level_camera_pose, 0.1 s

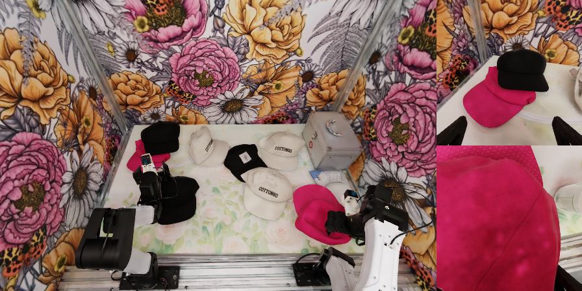R 411 741 254, 2 98 21, 97 4 -26, 87. L -290 732 516, -28 21 94, 96 2 29, 93. Camera 866, -1 76 65, 100 1 0
R603685313502598521597504474087 L427683379472521594596502529093

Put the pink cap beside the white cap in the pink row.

R606691314508597523595500468076
